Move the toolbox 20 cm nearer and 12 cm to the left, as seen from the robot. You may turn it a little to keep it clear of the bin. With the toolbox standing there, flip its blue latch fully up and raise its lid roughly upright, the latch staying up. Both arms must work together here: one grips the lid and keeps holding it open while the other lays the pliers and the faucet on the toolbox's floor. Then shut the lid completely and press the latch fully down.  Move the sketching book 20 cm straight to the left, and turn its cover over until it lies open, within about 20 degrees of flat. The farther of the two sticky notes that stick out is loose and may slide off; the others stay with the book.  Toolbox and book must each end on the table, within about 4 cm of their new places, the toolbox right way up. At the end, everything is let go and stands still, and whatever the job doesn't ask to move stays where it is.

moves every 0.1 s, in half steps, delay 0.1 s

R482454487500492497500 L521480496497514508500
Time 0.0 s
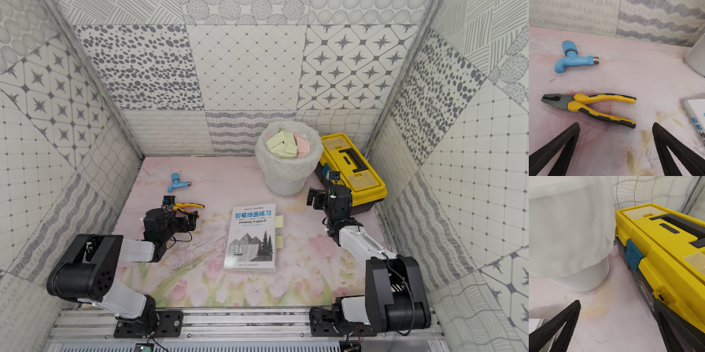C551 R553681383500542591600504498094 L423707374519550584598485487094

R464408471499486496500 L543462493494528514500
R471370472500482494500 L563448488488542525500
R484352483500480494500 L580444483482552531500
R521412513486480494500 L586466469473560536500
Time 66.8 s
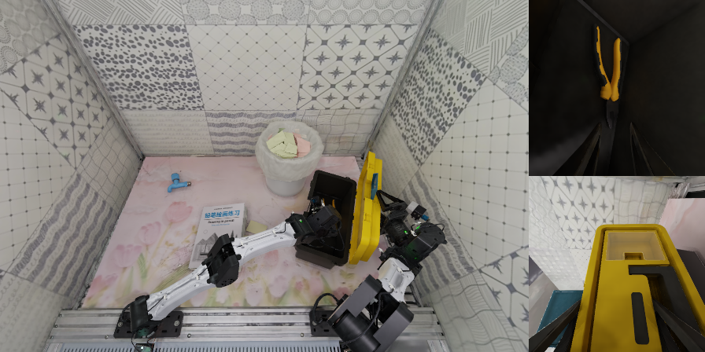C551 R588654356474505597511599498086 L567703357555570546582443489038

L457362475516478502500
L430384484498478504500
L410400492486480505500
L395412500481480509500
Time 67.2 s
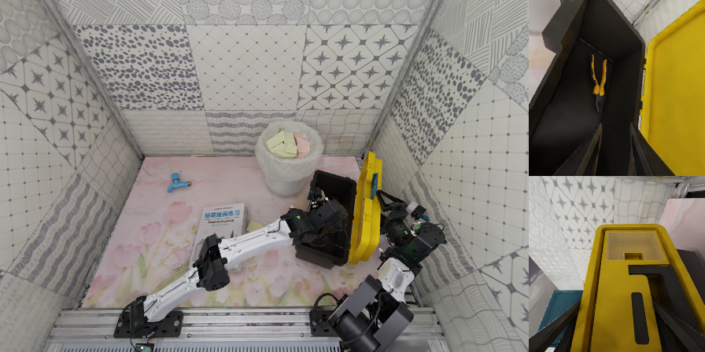C551 R588654356474505597511599498086 L562679353553566554581442491038

L389422505481482515500
L366444533491484520507
L344460553498486524508
L328500566498488530509
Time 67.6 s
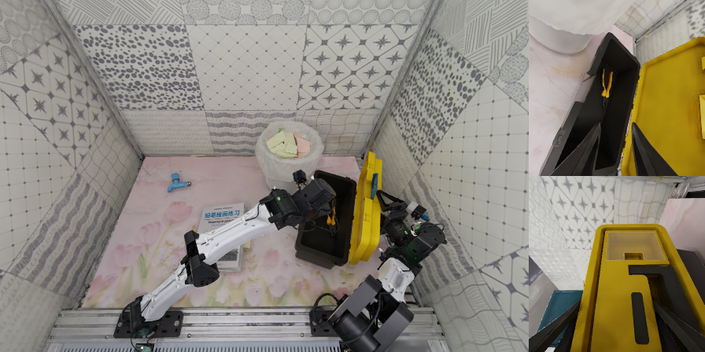C551 R588654356474505597511599498086 L544663356546570555583445501043

L343494582505490520505
L355506585507494519508
L360518582507496519506
L365526581504498519508
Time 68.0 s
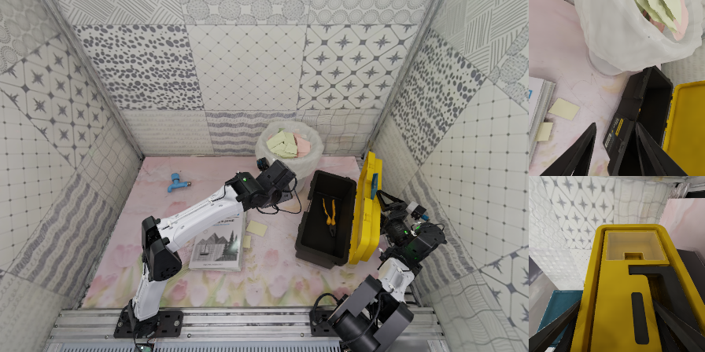C551 R588654356474505597511599498086 L514664370530576558590458510053

L363528579504498519505
L363526579504498519508
L363528579501500518506
L363530579501500518508
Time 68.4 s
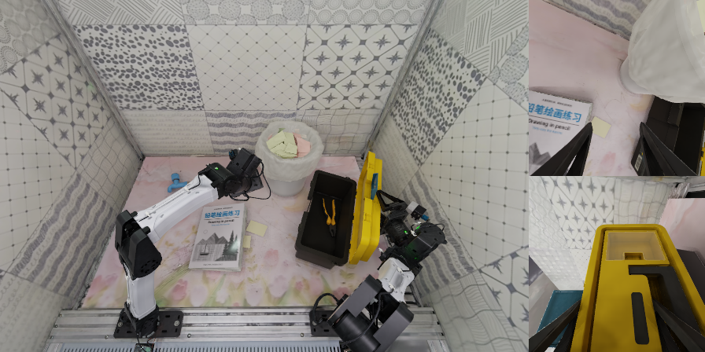C551 R588654356474505597511599498086 L487669383517579559593468516063

L363534579498500518505
L363562579492502521507
L366584582487502524505
L366584585487502521500
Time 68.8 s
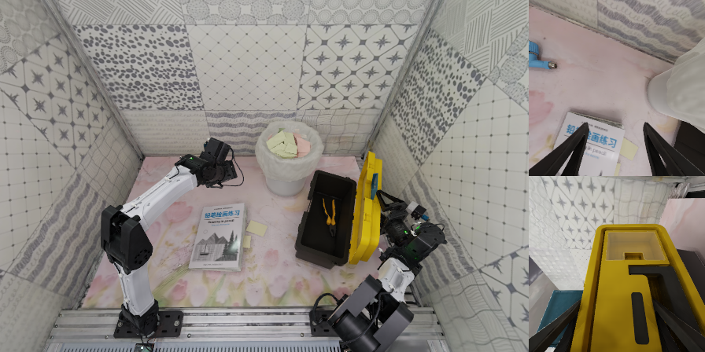C551 R588654356474505597511599498086 L461673397506581559595477522072

L367582589487504521500
L366576580483504516500
L365566570481506515500
L365572561478506512500
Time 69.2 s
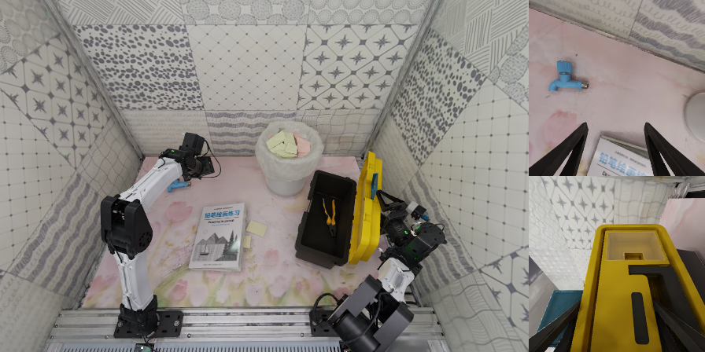C551 R588654356474505597511599498086 L434683410496584554595488527074

L365586555476506512500
L373596551473506509500
L378596546471504508500
L394590536473506506500
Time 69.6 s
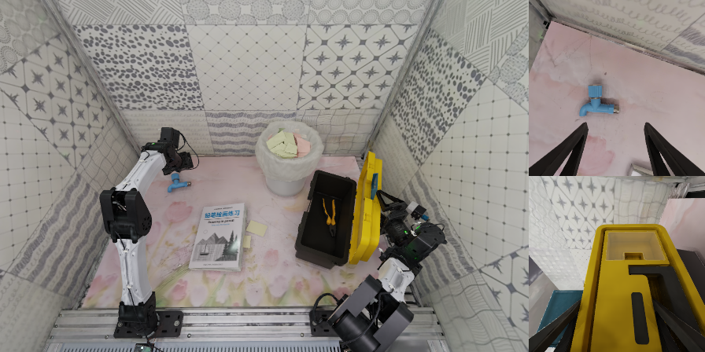C551 R588654356474505597511599498086 L409691420489587548595495530074

L409586526473506503500
L452572507476506501500
L487558493479506498500
L511550479480506497500
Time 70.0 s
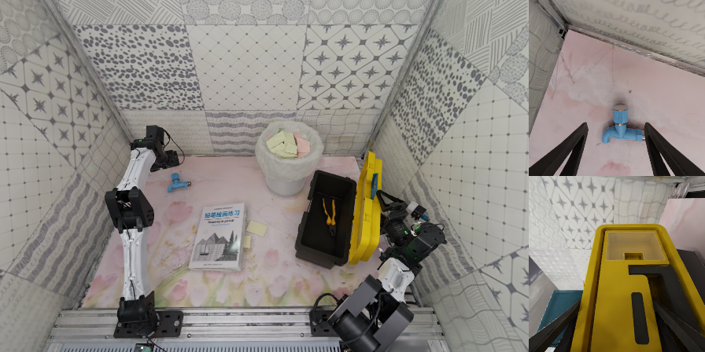C551 R588654356474505597511599498086 L392698427486589543595500532074

L519542488486506497500
L523538492489506497500
L526536492490504495500
L526536492490504495500
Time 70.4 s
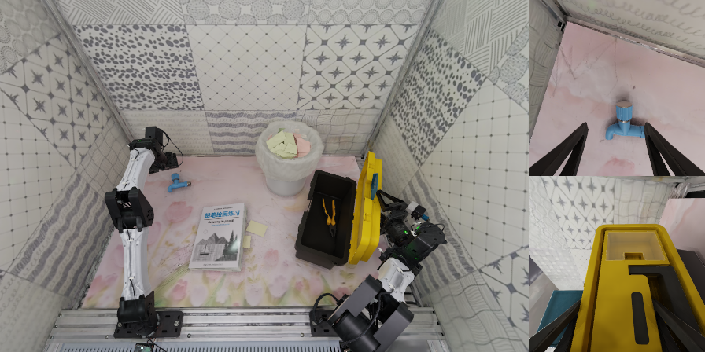C551 R588654356474505597511599498086 L392699425487591540595501531074

L524536494490504495500
L520532495492502497500
L519530496492502497500
L517530495492502497500
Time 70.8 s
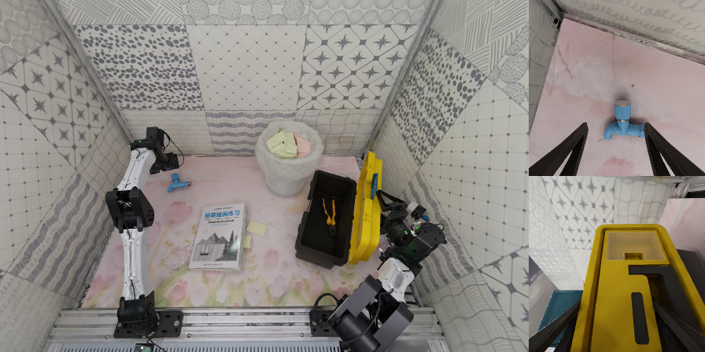C551 R588654356474505597511599498086 L393700425487591539595500530074

L519528496493502496500
L517528498494502497500
L517528498494502497500
L517528498494502497500
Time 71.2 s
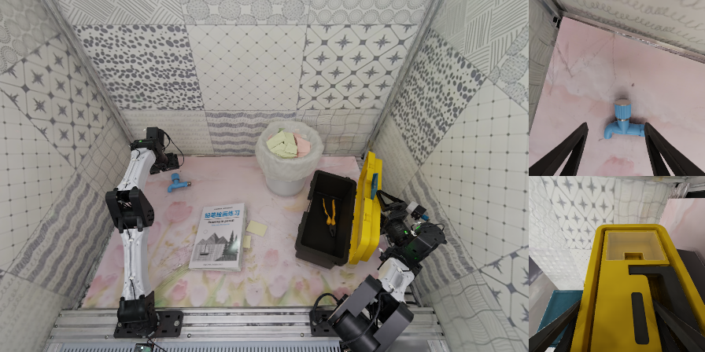C551 R588654356474505597511599498086 L393700424487592538595501530074

L517522500
L516518502
L516518502
L516518502
L516518502
L517518500
L516518502
L516518502
